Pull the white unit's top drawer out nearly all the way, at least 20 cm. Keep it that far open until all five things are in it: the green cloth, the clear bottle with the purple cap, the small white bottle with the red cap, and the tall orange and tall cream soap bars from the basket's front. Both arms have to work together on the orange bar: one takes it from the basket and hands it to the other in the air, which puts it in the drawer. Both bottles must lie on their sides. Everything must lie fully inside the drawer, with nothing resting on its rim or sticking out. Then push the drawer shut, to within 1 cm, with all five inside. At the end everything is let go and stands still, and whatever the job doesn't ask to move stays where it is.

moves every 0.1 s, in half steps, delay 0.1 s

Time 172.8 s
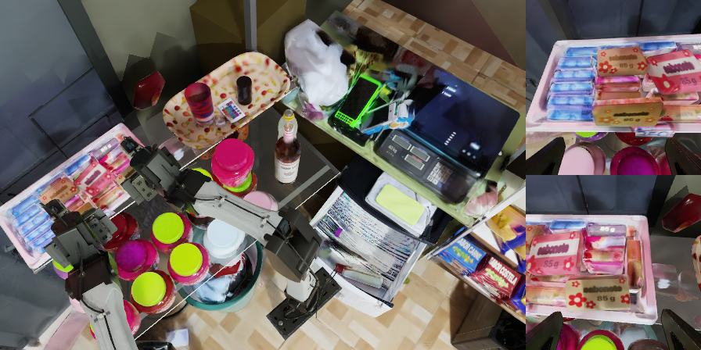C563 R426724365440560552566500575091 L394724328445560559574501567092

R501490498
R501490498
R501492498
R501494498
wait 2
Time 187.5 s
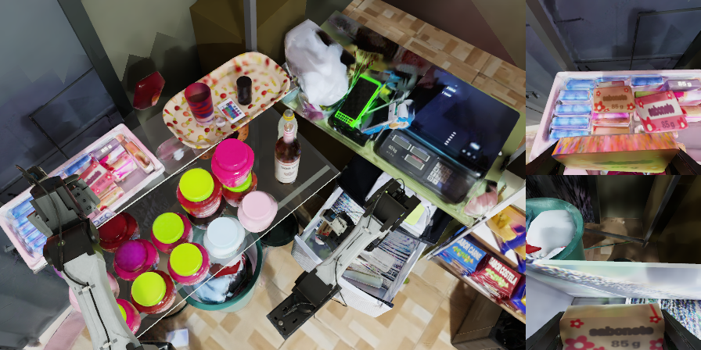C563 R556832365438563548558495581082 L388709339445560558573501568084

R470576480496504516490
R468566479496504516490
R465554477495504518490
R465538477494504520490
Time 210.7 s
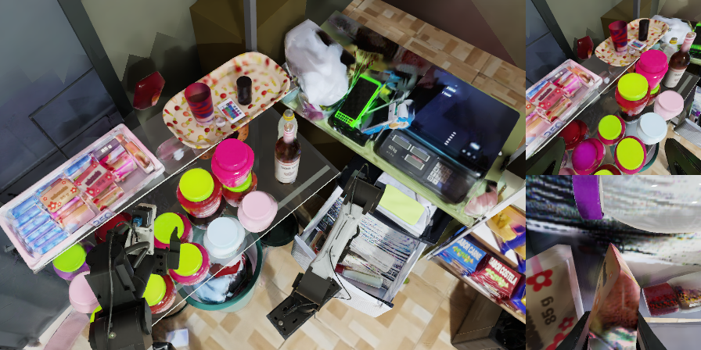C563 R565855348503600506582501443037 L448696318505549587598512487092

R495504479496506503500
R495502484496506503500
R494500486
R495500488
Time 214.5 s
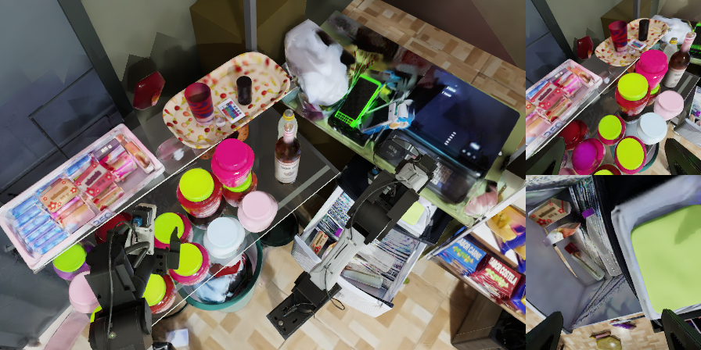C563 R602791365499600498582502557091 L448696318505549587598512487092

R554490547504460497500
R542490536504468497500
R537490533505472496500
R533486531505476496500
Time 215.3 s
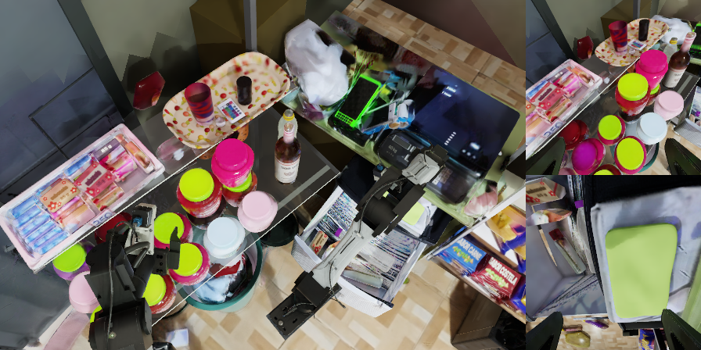C563 R611792372499600496567503574091 L448696318505549587598512487092

R528490524506482497500
R525488522506484497500
R517488518504488497500
R514488516504492497500
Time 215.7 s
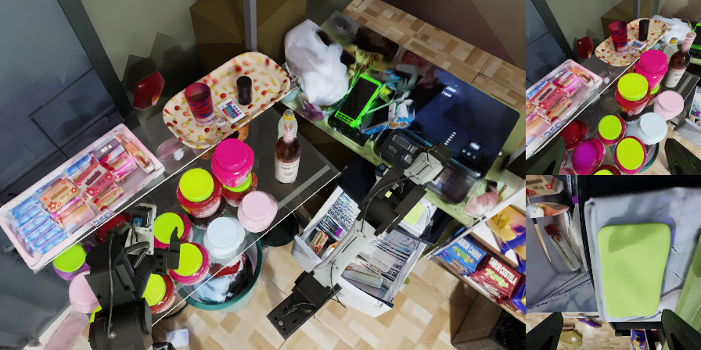C563 R613792373499600496562504578091 L448696318505549587598512487092

R512488515505494496500
R512488515506494497500
R510488515506494497500
R510490515504496497500
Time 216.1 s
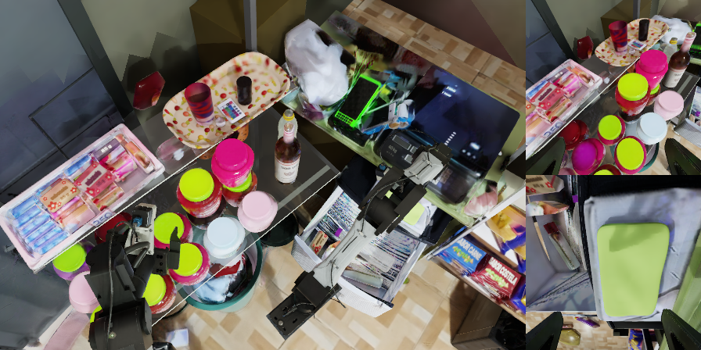C563 R614791374500600497561503579091 L448696318505549587598512487092

R506494510
R502498505
R497502501
R496502500
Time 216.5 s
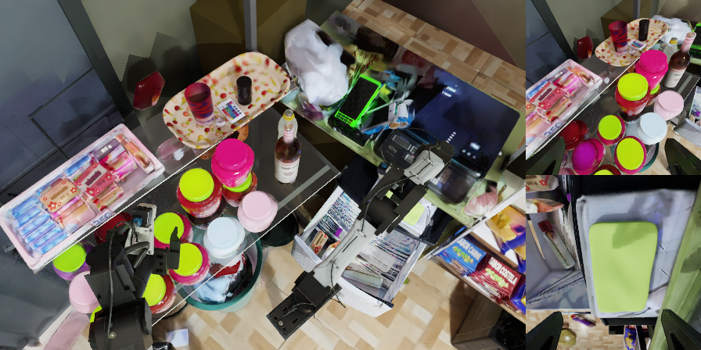C563 R615790375501600498560501580091 L448696318505549587598512487092

R496502500
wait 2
R497514501
R499526502
R498544499
R499558497
R497560496
R494560494
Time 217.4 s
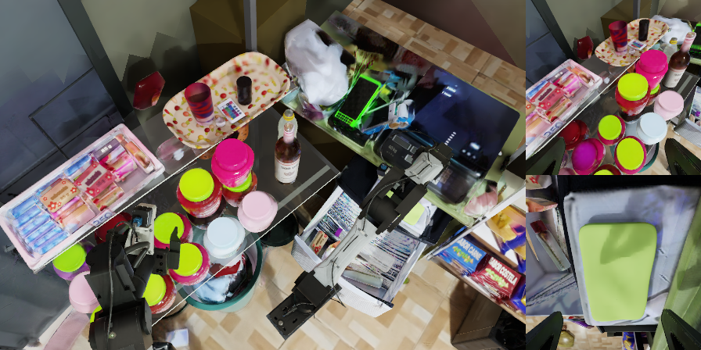C563 R616796376502600499560500580091 L448696318505549587598512487092

R498550499
R503538506
R510530512
R514524516
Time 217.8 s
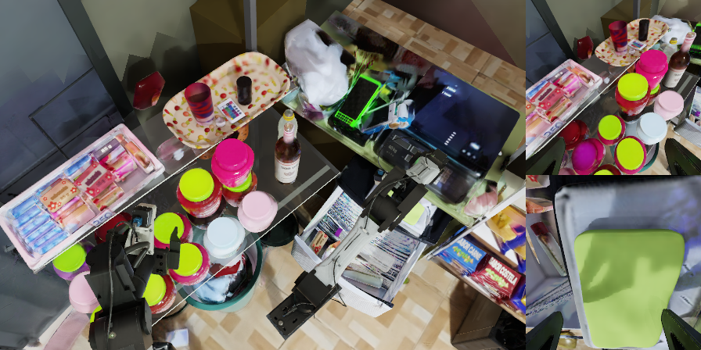C563 R615805375498600495560505580091 L448696318505549587598512487092

R512524515506500497500
R510530512
R502526505
R499514502
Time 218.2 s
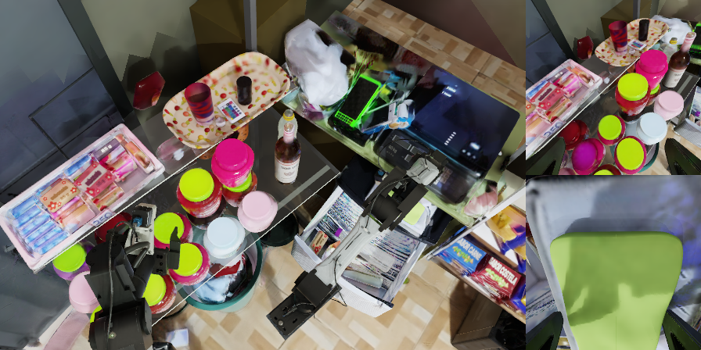C563 R617808377500600497560503580091 L448696318505549587598512487092

R503504504
R503502504
R503502504503500499495
R503502504503500499495
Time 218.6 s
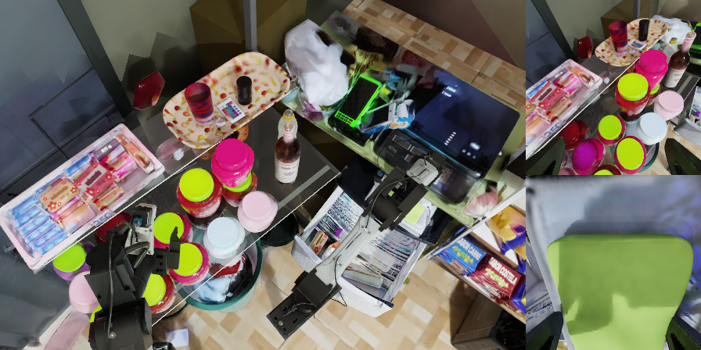C563 R617809377500600497560502580089 L448696318505549587598512487092

R501502503500500500492
R500502500500500500492
R500502500500500500492
R500500500500500500492
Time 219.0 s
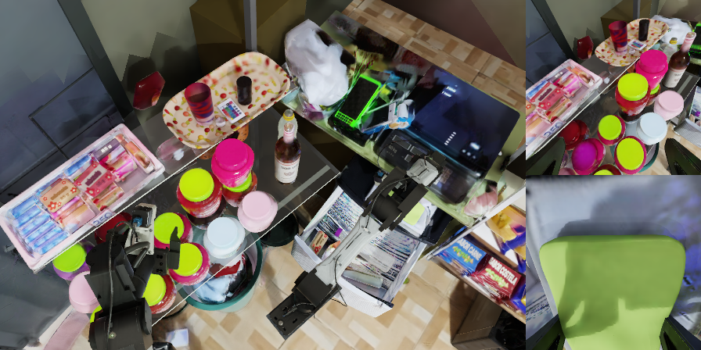C563 R617809377500600498560502580079 L448696318505549587598512487092

R500500500500500500492
R500500500500500500492
R500500500500500500495
R500500500500500500495
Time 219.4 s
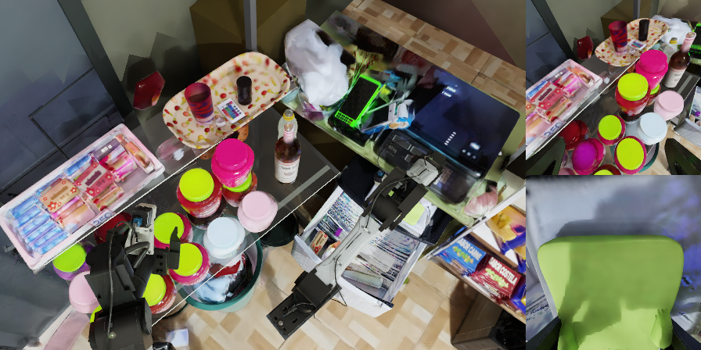C563 R617809377500600498560502580077 L448696318505549587598512487092

R498488499500500500506
R497476496
R497456496
R497436496
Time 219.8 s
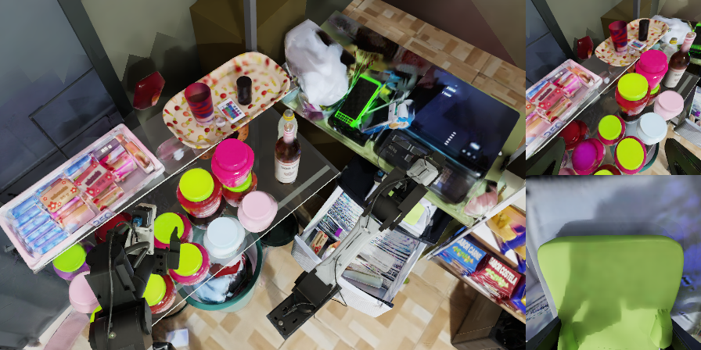C563 R617809377500600497560502580077 L448696318505549587598512487092

R495408493
R499380497506500494500
R506370501509500491500
R506380501509500491500
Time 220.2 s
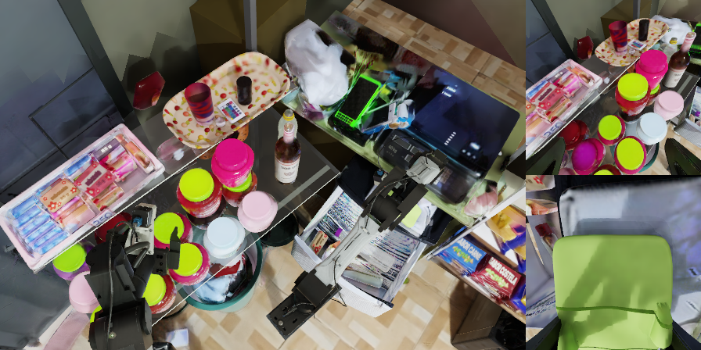C563 R614799375497600495560506580077 L448696318505549587598512487092

R504416500508500493500
R506444501506500494500
R506456501506500494500
R506456501506500494500
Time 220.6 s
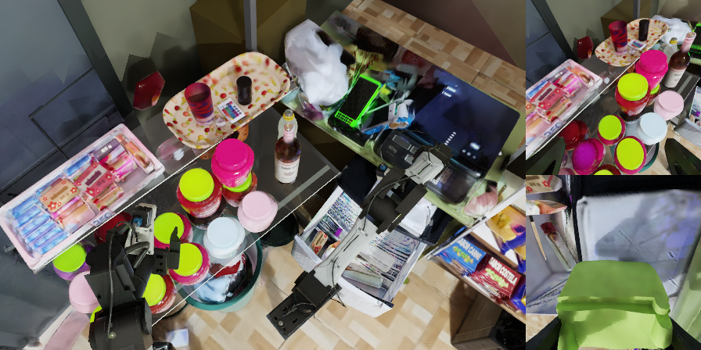C563 R614794375498600496560504580077 L448696318505549587598512487092

R506458501505502496500
R506456501505502496500
R506460501505502496500
R507470504506500494500
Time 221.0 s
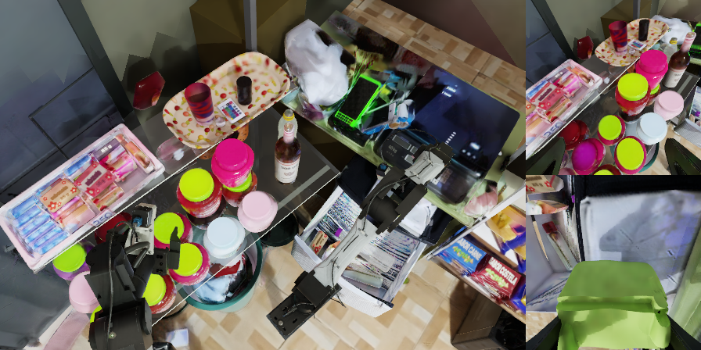C563 R615791375499600497560503580077 L448696318505549587598512487092

R504484502
hold
R496510495
R496512495
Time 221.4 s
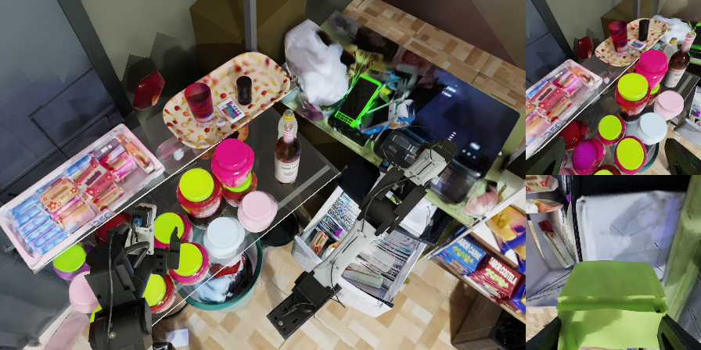C563 R615788375501600499560500580077 L448696318505549587598512487092

R496512495
R496510495
R497508496
R498506499
R498506499
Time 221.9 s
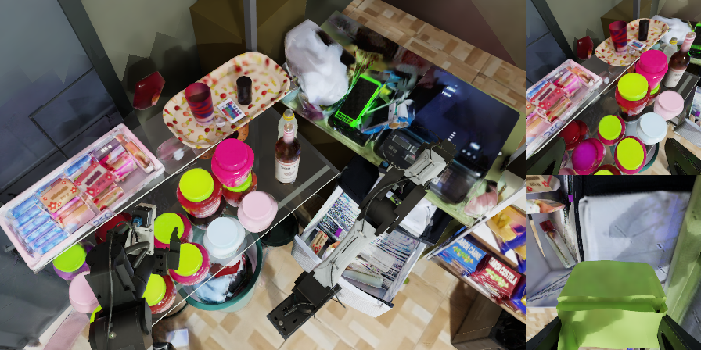C563 R615788375500600499560501580077 L448696318505549587598512487092

R500506500
R498506499
R497504494
R493504487
R489500474504500497500
R487488464506502494500
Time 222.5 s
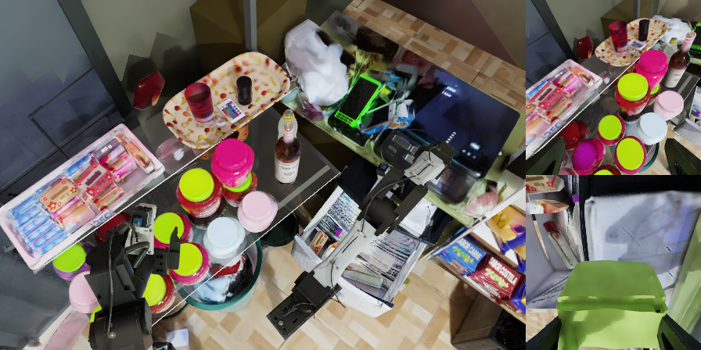C563 R613792372499600497560503580077 L448696318505549587598512487092

R482474448508500493500
R481468442512500490500
R474472434512500490500
R469478430511498492500
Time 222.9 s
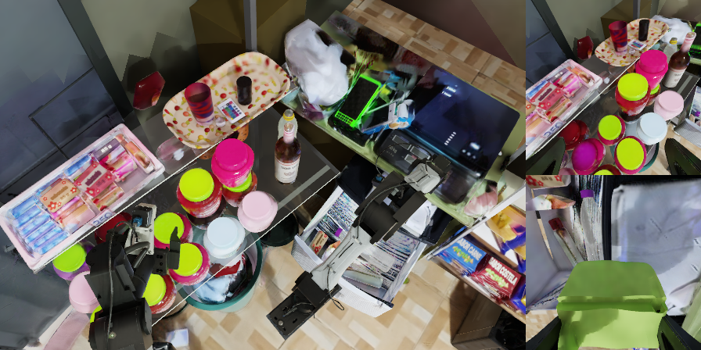C563 R609790362503600501561497579077 L448696318505549587598512487092

R478482452509498496500
R478488452509498496500
R476494447511498492500
R476494451509498496500
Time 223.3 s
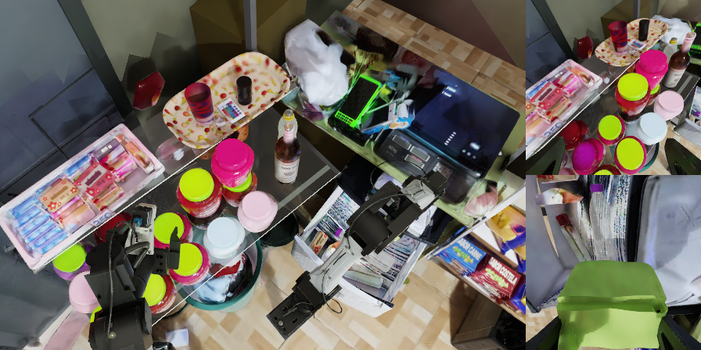C563 R604790351506600505561492579077 L448696318505549587598512487092

R480506453509498496500
R481522454510496494500
R475528453506496497500
R480542460505496498500
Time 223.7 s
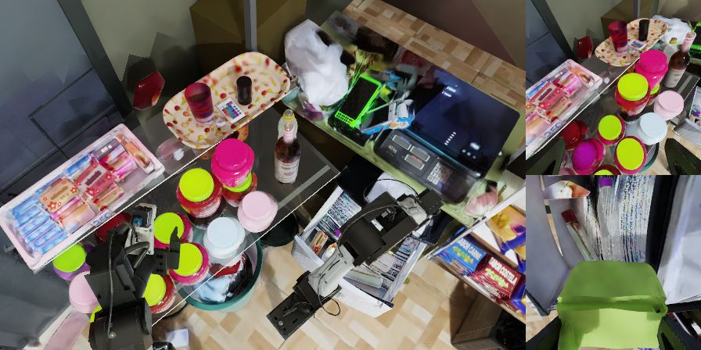C563 R600794342508599508560489579077 L448696318505549587598512487092

R491554475506496497500
R490562477505498498500
R486578479
R483594484499498506500
